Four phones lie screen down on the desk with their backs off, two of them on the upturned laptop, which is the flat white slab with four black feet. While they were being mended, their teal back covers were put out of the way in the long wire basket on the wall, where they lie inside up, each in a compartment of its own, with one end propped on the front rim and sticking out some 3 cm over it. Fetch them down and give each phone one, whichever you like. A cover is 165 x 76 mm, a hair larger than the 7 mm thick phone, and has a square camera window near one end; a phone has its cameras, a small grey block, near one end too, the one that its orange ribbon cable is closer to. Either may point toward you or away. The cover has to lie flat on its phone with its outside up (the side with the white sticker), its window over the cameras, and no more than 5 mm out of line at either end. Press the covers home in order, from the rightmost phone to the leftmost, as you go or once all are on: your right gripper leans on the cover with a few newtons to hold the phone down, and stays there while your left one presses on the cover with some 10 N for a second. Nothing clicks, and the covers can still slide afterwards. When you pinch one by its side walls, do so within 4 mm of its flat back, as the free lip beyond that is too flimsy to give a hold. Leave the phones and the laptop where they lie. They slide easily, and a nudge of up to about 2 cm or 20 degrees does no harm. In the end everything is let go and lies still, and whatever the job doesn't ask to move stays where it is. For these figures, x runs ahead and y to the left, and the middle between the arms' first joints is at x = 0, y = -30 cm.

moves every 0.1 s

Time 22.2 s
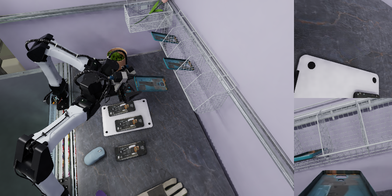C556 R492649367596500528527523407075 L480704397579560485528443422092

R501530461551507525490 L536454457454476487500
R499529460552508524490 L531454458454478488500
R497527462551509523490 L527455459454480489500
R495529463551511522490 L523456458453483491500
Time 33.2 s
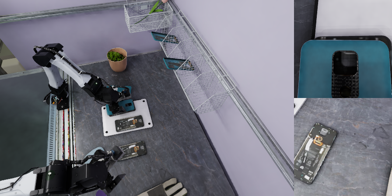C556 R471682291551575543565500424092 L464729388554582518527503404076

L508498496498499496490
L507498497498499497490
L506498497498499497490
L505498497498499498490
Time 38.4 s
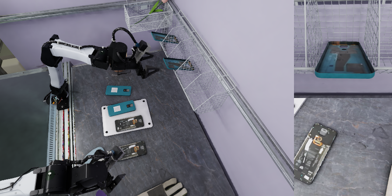C556 R471682291551575543564500424092 L510651401594521527527501404093

hold
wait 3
L503503501
L507504502
L517507504
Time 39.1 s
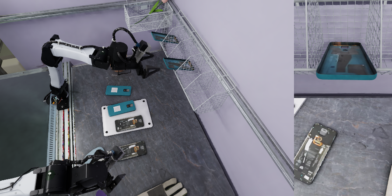C556 R471682291551575543564500424092 L511652401594521527528501404093

L525509506
L530508506501501500500
L530508505
L527505503
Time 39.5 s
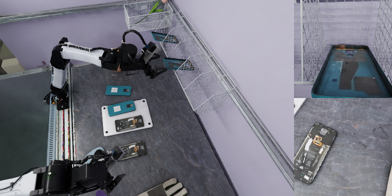C556 R471682291551575543564500424092 L519655405593522530530502405093

L524504501500503499500
L517503499500503500500
L512502498500503500500
L506501497500503500500
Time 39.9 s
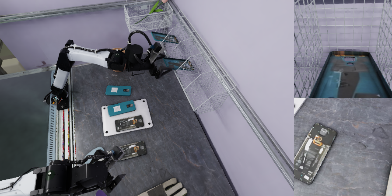C556 R471682291551575543564500424092 L526657407593520530530502405093

L503500496500503501500
L503500496500503501500
L502500496500503501500
L502502496500503501500
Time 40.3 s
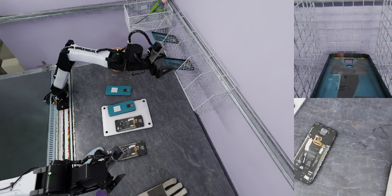C556 R471682291551575543564500424092 L526656406593520530530502405093

L502503496500503501500
L502503497
L501503498
L501502499
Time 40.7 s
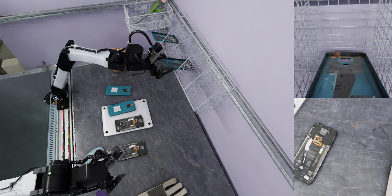C556 R471682291551575543564500424092 L526657406594520528528502404093

hold
hold
hold
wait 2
L500500500500499500469
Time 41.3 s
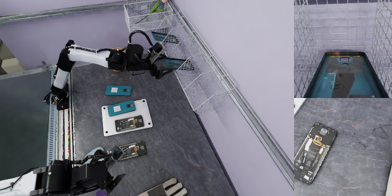C556 R471682291551575543564500424092 L526657405594521527527503404085

L500500500500499500469
L500500500500500500484
L499500500500500500486
L499500499500500500486
L499500500500500500486
hold
L498499499
L491492497
L484485495
R505500503503502501500 L465475490
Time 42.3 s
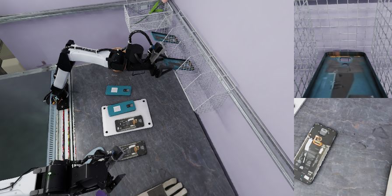C556 R471682291551575543564500424092 L526657405594521527527503404076

R509499507505505501500 L447465488
R525498522513513503500 L426457481499499501490
R539495534520520504500 L416454476
R549493549528526506500 L413463478496498498490
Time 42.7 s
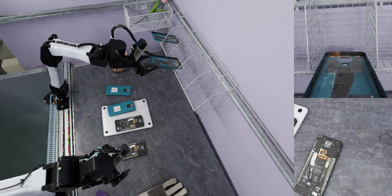C556 R478683299551573545556512418092 L506646399594522527526504404076

R555489555533531507500 L415474480494498498490
R551484559537532506500 L434496484485497497490
R548480559539532506500 L454511490477495496490
R540480561542531508500 L475526497464493494490
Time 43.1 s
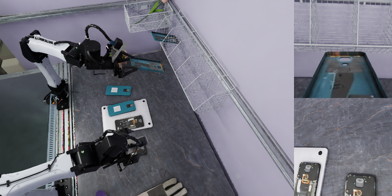C556 R490684318557564552530543415092 L486644391595524522525491404076

R536479565544530509500 L488533500455491492490
R528480568546527511500 L492530499447491489490
R523480568547525512500 L492523497443491486490
R517480564547523514500 L491515497442491484490
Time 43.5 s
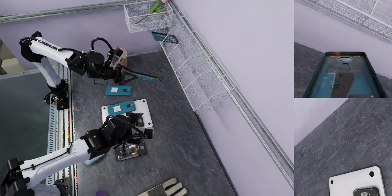C556 R496684341561551561503575434092 L484661390593532520534452419076

R512479561546521514500 L490511498442491484490
R505479561547518516500 L490511498441491485490
R500480561547516517500 L489514497440491486490
R500483557541513515500 L489514497443491488490
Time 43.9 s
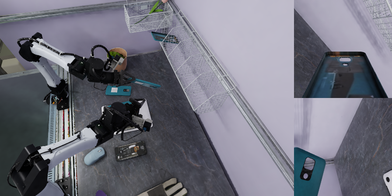C556 R495684361563536569480593469092 L481672389593533513536416458076

R502484553534511512500 L488513497446491489490
R506484540524509507500 L490505498455492490490
R508485529516507503500 L492498498463494491490
R507488514510506501500 L495489499475496492490
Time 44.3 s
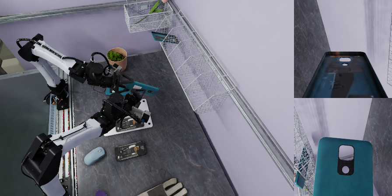C556 R494682374564527572471595490092 L479679388593535508535407493076

R506492505506504500500 L495486500484497493490
R504497501503503500500 L495486501490498494490
R503499501 L495487502493499495490
R503499501 L495489502495499495490
